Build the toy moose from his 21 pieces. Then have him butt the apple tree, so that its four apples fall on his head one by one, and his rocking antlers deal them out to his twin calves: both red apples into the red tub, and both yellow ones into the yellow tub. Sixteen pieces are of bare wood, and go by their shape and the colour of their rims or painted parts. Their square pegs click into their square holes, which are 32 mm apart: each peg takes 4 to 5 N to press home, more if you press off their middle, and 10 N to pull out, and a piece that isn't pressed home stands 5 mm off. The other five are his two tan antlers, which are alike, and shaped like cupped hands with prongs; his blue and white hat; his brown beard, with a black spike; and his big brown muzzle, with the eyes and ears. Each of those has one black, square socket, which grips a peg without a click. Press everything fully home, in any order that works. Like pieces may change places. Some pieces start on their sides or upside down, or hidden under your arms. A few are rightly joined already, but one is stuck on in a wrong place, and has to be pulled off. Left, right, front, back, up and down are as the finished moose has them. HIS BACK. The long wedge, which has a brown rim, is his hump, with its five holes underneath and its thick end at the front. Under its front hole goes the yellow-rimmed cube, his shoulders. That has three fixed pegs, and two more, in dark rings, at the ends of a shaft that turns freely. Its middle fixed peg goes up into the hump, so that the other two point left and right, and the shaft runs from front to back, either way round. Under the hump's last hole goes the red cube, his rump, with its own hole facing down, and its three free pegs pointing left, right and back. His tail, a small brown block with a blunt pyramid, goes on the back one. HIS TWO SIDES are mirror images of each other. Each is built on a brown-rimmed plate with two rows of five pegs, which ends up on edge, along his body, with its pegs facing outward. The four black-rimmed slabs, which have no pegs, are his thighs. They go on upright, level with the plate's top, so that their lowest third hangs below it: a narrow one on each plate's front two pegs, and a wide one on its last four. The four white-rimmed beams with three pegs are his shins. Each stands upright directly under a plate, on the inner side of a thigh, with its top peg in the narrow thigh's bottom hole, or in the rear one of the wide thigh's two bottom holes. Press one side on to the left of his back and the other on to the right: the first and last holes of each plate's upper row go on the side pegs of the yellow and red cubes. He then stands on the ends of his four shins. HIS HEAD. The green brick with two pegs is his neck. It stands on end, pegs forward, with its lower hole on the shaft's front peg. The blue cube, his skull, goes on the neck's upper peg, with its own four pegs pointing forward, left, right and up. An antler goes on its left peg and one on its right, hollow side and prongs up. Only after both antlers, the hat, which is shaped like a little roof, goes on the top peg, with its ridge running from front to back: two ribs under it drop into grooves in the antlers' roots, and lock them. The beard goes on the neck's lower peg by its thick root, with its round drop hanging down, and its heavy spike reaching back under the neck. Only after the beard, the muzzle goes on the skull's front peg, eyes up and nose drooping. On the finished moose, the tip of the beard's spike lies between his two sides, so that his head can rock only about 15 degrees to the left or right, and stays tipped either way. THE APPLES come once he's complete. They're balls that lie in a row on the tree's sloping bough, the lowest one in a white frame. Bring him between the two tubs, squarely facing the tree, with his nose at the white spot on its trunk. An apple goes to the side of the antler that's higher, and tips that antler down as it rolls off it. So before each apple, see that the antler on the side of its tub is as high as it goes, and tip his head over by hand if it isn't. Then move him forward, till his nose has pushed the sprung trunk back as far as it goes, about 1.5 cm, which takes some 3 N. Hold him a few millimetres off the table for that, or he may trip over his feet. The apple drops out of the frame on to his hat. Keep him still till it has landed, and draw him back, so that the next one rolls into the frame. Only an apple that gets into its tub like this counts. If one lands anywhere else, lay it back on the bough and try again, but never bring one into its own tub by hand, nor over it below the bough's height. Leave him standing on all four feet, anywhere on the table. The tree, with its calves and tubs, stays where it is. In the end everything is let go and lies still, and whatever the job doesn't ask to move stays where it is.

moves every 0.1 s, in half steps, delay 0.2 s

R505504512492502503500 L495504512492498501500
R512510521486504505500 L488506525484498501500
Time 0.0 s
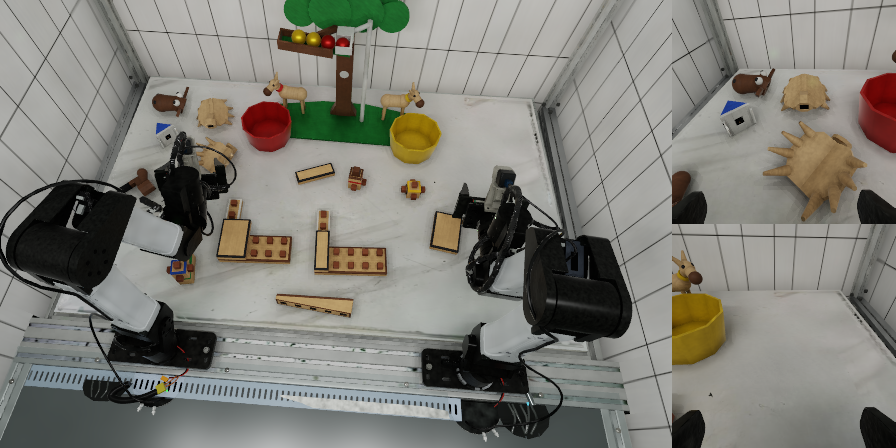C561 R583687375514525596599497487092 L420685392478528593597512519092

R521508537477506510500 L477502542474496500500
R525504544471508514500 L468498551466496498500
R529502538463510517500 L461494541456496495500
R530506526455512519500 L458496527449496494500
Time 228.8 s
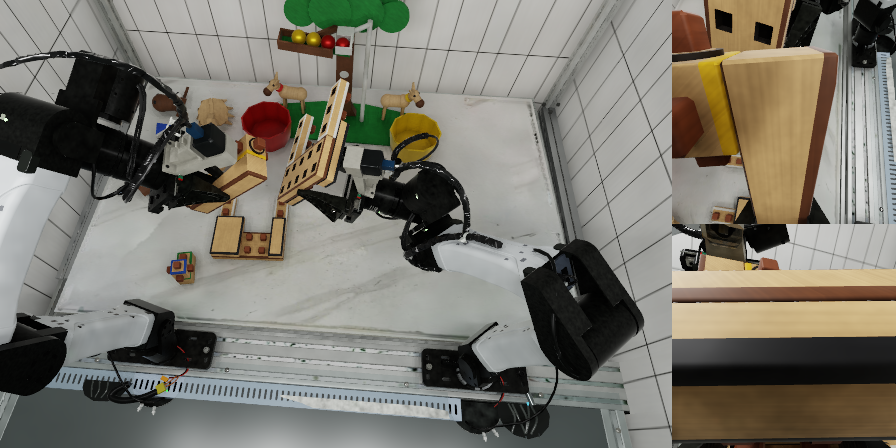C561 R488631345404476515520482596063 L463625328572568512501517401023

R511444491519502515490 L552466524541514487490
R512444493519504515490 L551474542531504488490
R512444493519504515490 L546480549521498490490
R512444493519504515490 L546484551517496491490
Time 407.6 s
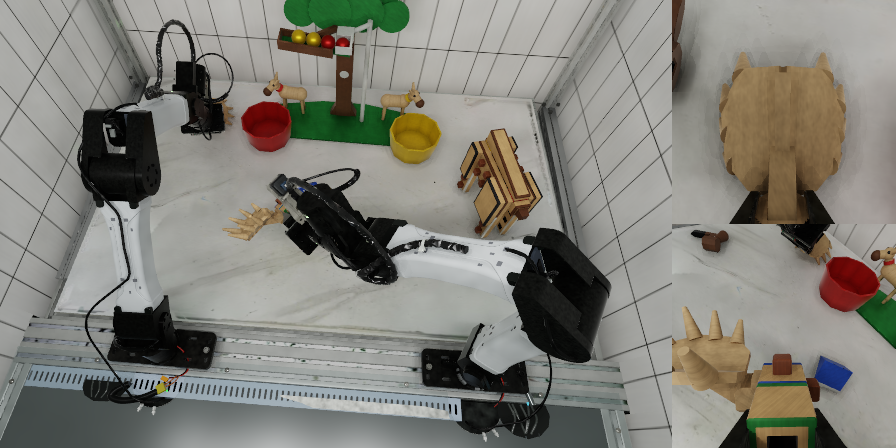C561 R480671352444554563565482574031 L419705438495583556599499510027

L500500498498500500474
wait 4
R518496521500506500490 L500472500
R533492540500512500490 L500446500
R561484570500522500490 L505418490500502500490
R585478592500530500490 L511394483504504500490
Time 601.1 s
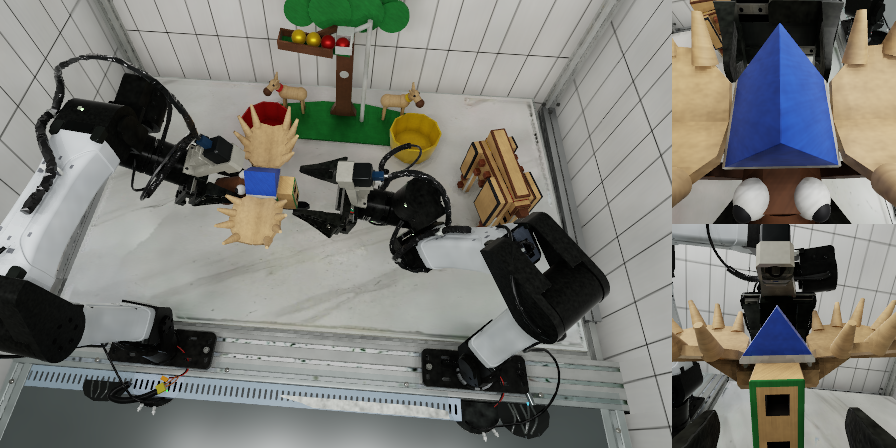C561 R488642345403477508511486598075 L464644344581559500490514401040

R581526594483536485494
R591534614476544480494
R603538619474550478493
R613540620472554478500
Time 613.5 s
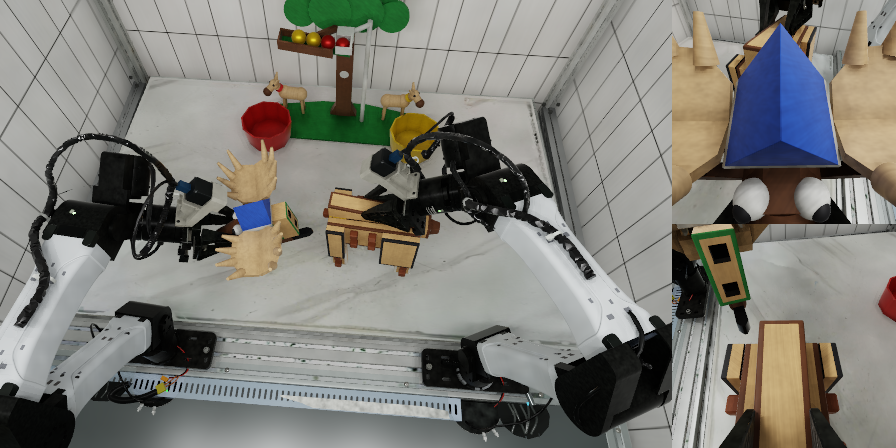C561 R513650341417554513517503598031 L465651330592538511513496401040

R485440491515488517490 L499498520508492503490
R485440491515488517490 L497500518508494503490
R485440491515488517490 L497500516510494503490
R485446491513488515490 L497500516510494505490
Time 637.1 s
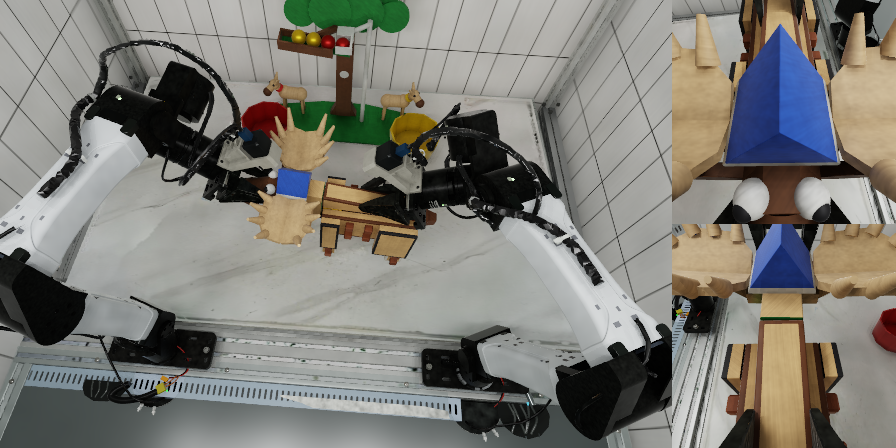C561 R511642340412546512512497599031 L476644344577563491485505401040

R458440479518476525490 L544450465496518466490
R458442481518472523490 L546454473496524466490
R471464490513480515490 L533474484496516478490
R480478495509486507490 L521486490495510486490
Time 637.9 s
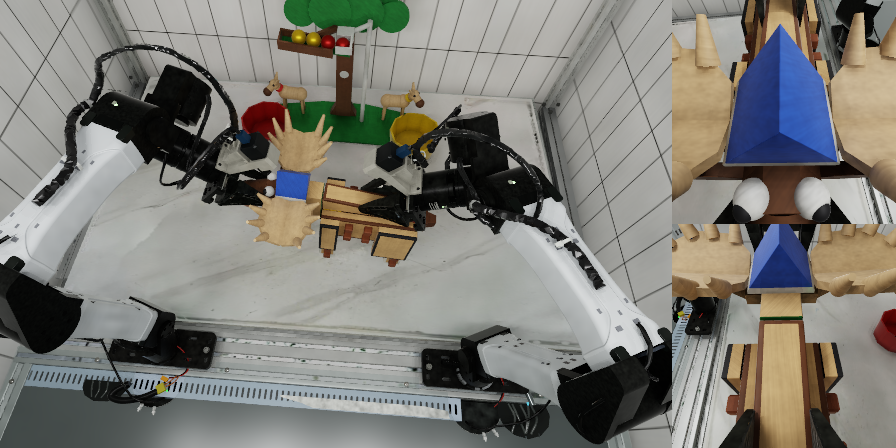C561 R511642339411545512512497599031 L475644343578563492487504401040

R504506504500502494490 L492510501496498504490
R506510506497504492490 L490514501497496508490
R510514505495506490490 L486518501495494510490
R511516507495506490490 L486518501495494510490
R508510505497502492490 L490514501496498506490
R504504502500500496490 L494508498496500502490
R504504502 L494508498
R502504502 L494508498
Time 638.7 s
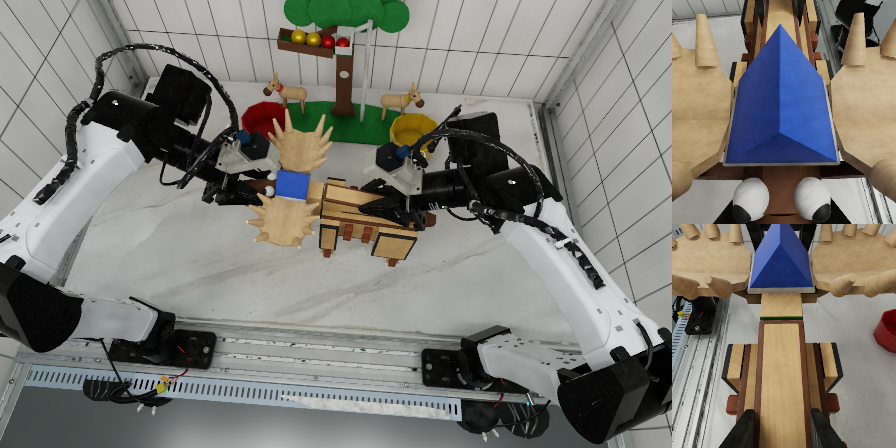C561 R511642339411545512512497599031 L475644343577563492487505401041

R504504502 L494508498
R504504502 L494508498
R504504502 L494508498
R502504502 L494508498
R502504502 L494506498
R504504502 L494506496
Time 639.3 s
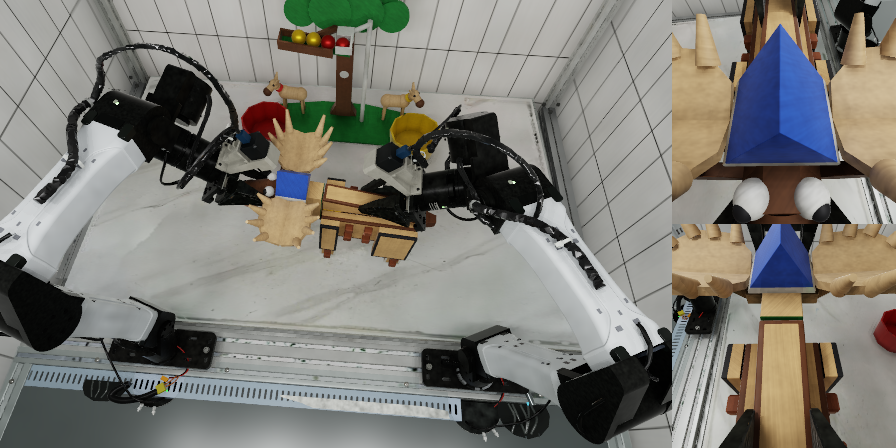C561 R511642339411545512512497599031 L475644343578562492486504401041

R504504502 L494506496
R504504502 L496506496
R502504502 L494506496
R504504502 L494506498
R504504502 L496506496
R504504504 L496506496
R502504502 L494506498
R498496500502496500490 L506498494498500500490
R492490499504494502490 L515492491500502496490
R486484497506490506490 L521486488500506494490
R482478495509488507490 L525482486499508490490
R480478495509486511490 L527482486501510484490
R480480495509486515490 L529480486501510480490
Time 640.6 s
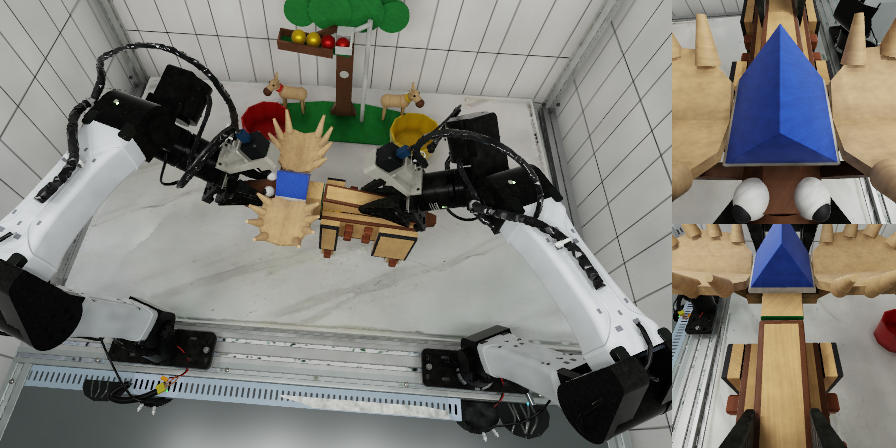C561 R511642339411545512512497599031 L475644343578563491486503401041

R475474492511486513490 L531478484501508482490
R473466486511486513490 L533476482501506484490
R473460490511484511490 L535472483503510486490
R471456492513482509490 L537470485505516488490
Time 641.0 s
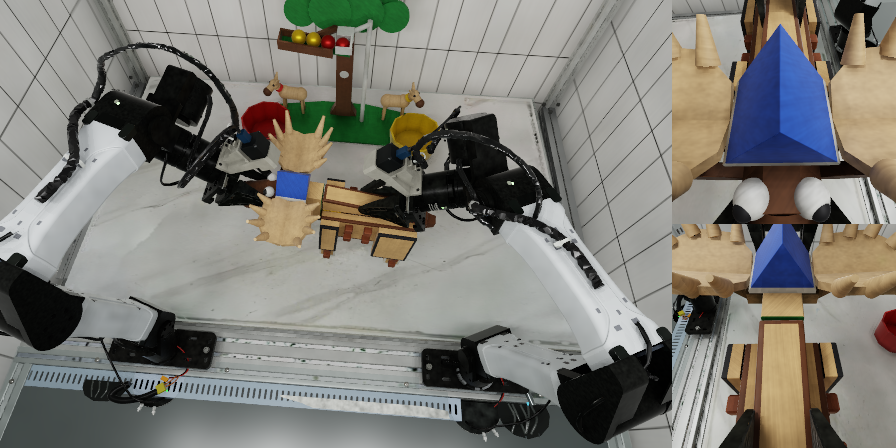C561 R511642339411545512512497599031 L475644342577563491488502401041

R474460498513480509490 L535472487505518484490
R476466502513480511490 L533474490505520480490
R476468498513482513490 L535478487504518478490
R473466492513484515490 L535474483504514478490
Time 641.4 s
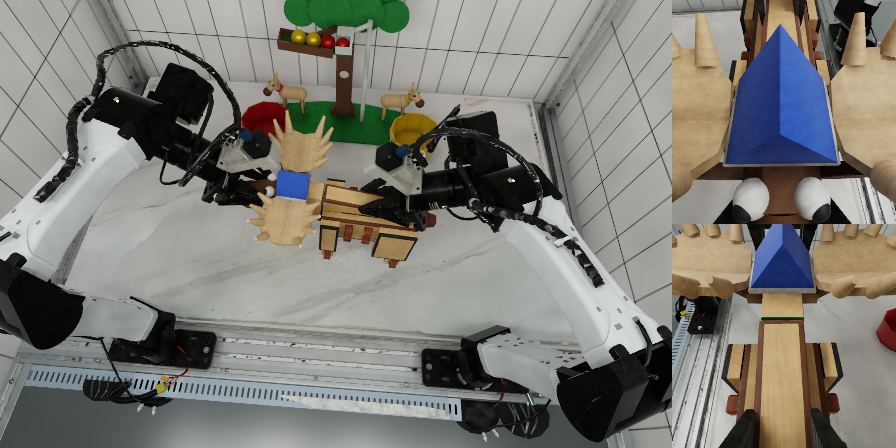C561 R511642339412546510511498599031 L475644343576564491487502401041

R481472493511490511490 L527478486503508482490
R488480497509492507490 L519484491503504486490
R492484499508496505490 L516488493503504490490
R496490498506498504490 L510492493501502492490
R498494500504500500490 L506496496502500496490
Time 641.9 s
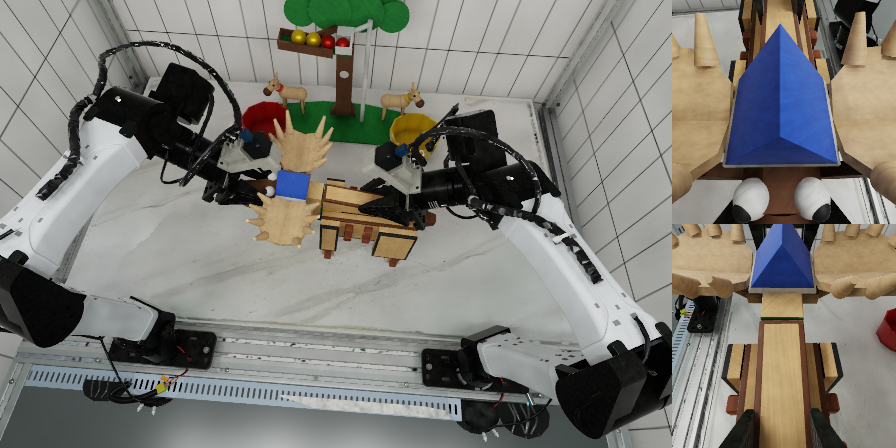C561 R511642339412546510511498599031 L475644343576564491486502401041

R502498502502502498490 L502500498502498498490
R504502502 L500502498502496500490
R504500502 L500502498492496501490
L500502498484496501490
R504500502 L500502500476496504490
L500502500468496504490
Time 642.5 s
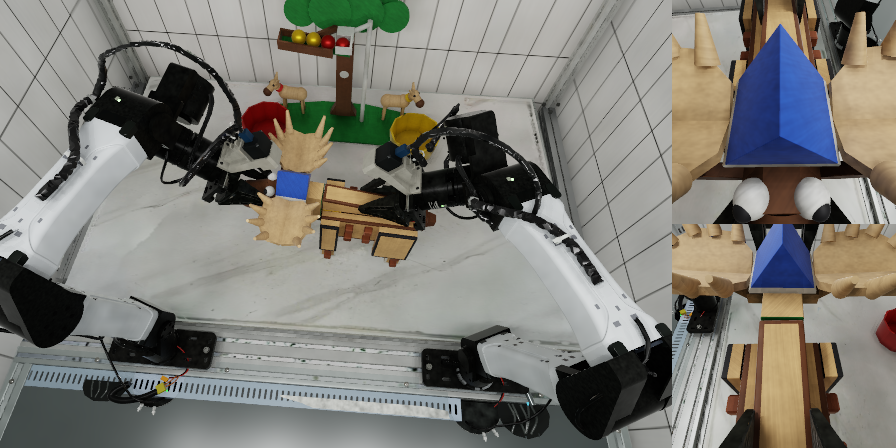C561 R511642339412546511511498599031 L475644343576564491487501401041

L500502498468496504490
L500502496468496504490
L498500494478498502490
L497500492484498501490
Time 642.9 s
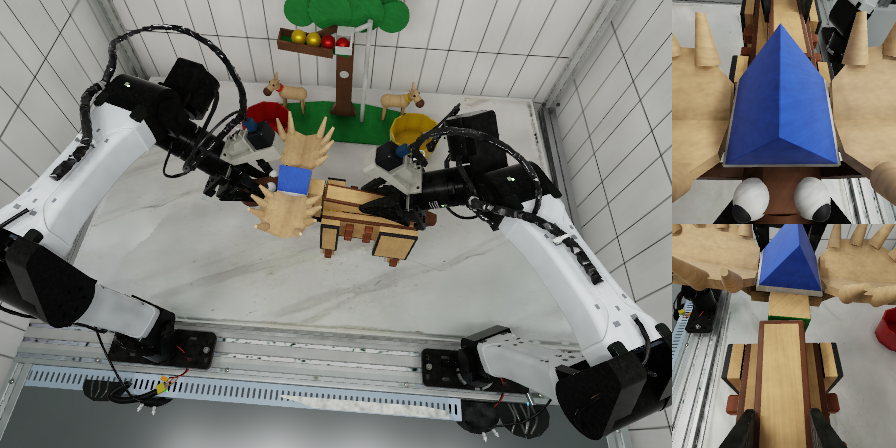C561 R511642340412546511511498599031 L476644344575564483488488402041

L497500492490498501490
L497498492492498501490
L497498492492498501490
L497500492492498501490
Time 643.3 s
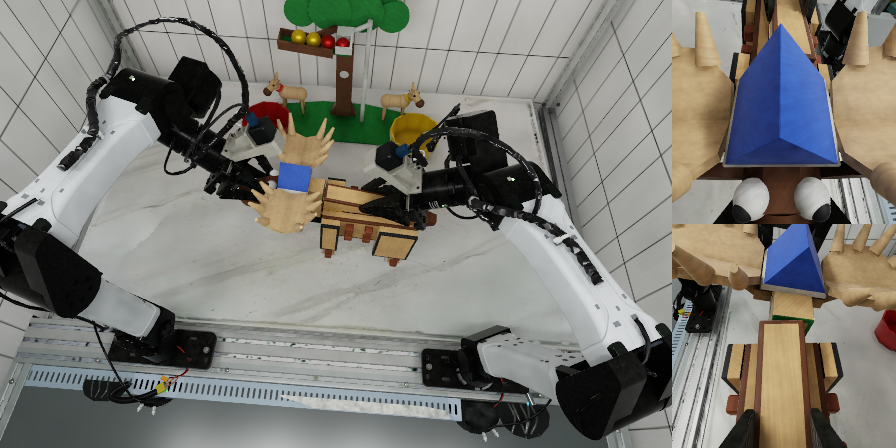C561 R511642340412546511511497599031 L476644344575563481488484402041

L497500492492498503490
L497500492492498503490
L497500492492498503490
L497500492494498502490
L498500494494498502490
L498500494494498500490
L498500494
L498500494494498500540
L498500494494498502540
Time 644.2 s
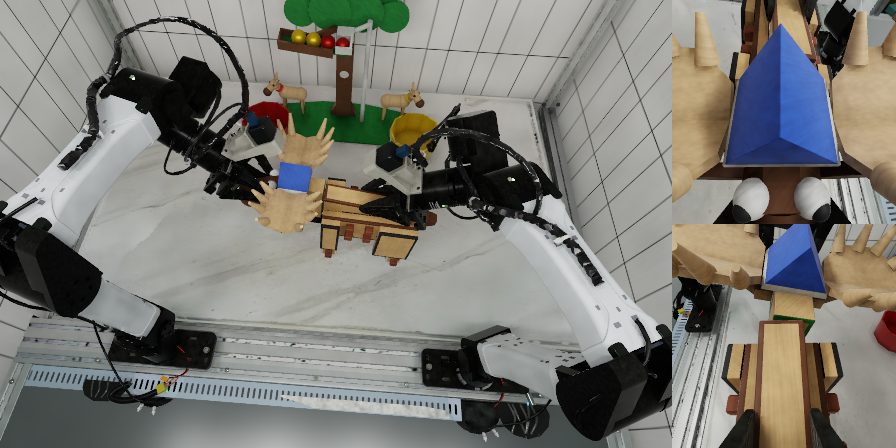C561 R511642339412546511511497599031 L476644344575563480488483402041

L498500494494498502539
R492488507506500504490 L499504490494500502507
R489480511511498507490 L499508488494500502500
R489478511511498509490 L499510488494500504500
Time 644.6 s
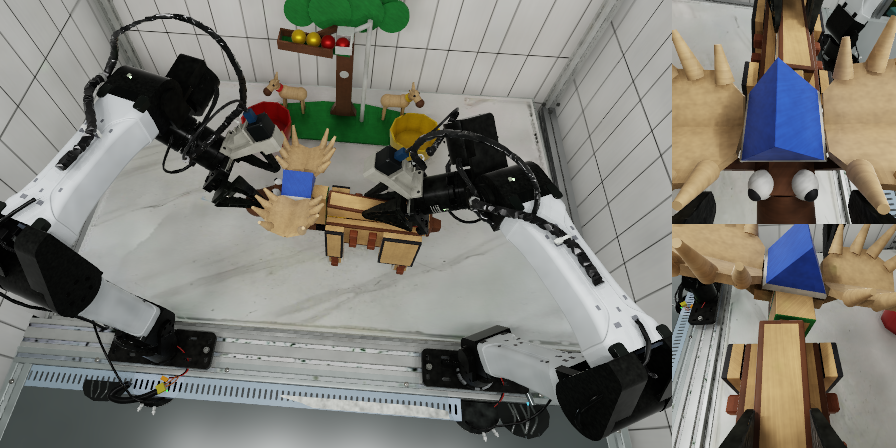C561 R513645338414551510513501599031 L476643344576562481489484402084

R489478509511496509490 L499510488494500504500
R489478509511496509490 L497510488494500504500
R489478509511496509490 L497510490494500504500
R489478509511496509490 L497510488494500504500
R489478509511496509490 L497510488494500504500
R489478509509496509490 L497510488494500504500
R489480509509496509490 L484496503500500502500
R489478509509496509490 L471482516506502502500
R486492525502508500490 L460468533514500499500
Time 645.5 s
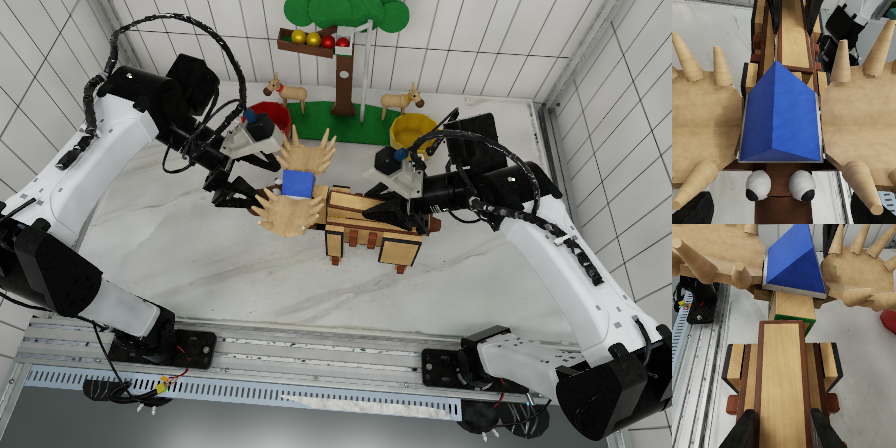C561 R513645338414551511513501599031 L474642345576562482490484402084

R481506540495520492490 L457466537516502497500
R477526568486542479490 L447470548516492499500
R477540594480560469490 L440472561514484499500
R478542614482580467490 L433470565514478499500
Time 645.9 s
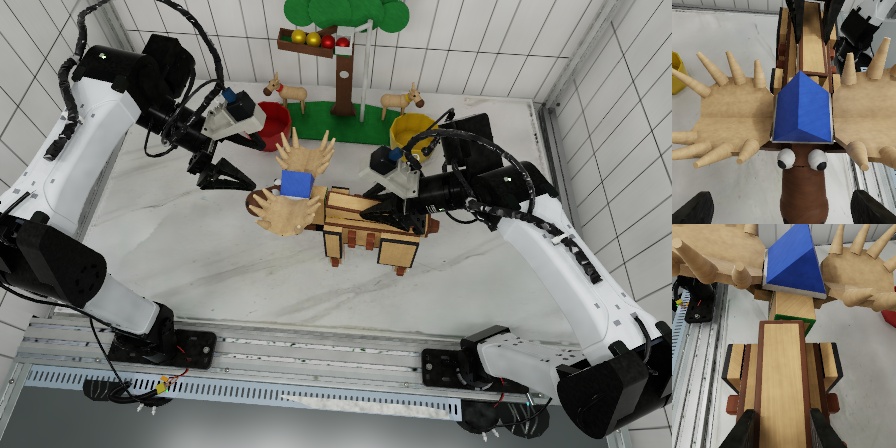C561 R511648340418556512518505598031 L468636353578562492494494400084

R483540626488594467490 L431472567514476499500
R487528629500606472490 L444480550510480501500
R490514631508614477490 L458488535506486502500
R491494629523620486490 L481500515
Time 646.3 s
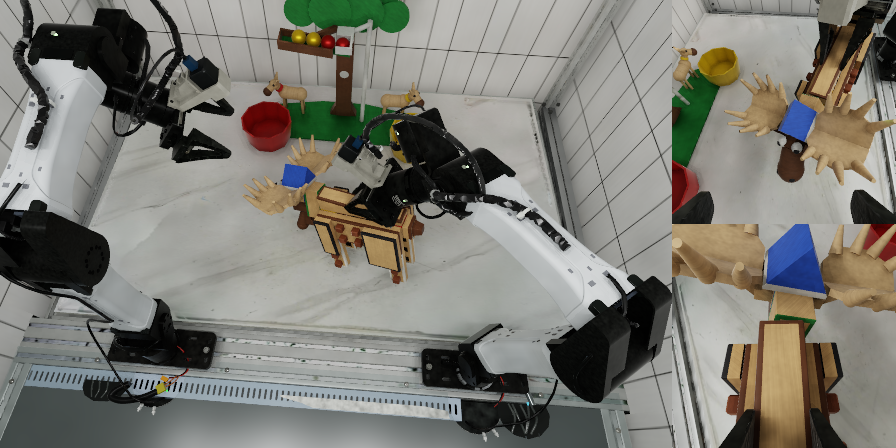C561 R507659350440576526551511585031 L456629366578561511510505401084

R491480625534624494490 L492506505
R490460615548624504490 L500512498
R490446607559622512490 L502512498
R495432591567614517490 L502510498
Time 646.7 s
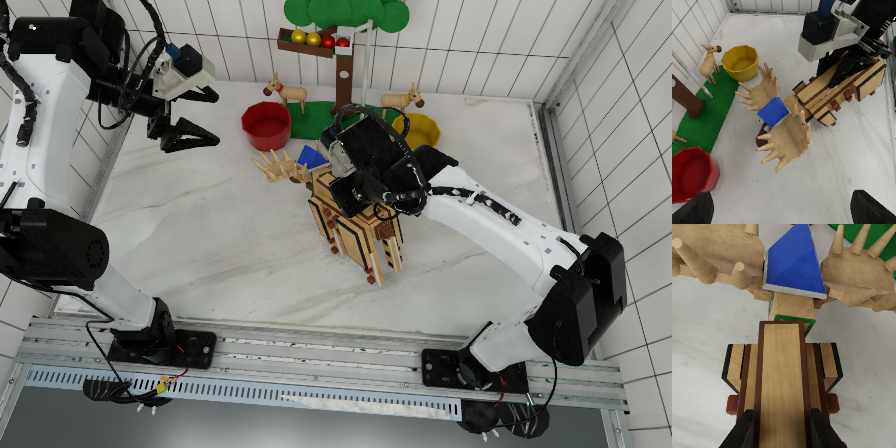C561 R502665360469581549585499553031 L453628368578561515513507401084

R498422580574606521490 L502510500
R507418566570588521490 L502510500
R514418555566574519490 L502510500
R524426548555558514490 L502510498
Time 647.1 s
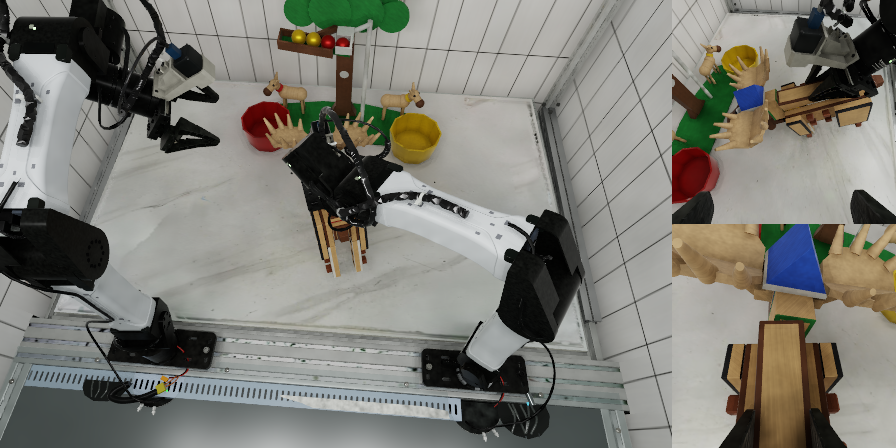C561 R495664365491569571599496517031 L453628368578561515513507401084

R529432542547546509490 L502510498
R529440538538536505490 L502510498
R527444534534530502490 L502510498
R522446532534526502490 L502508498
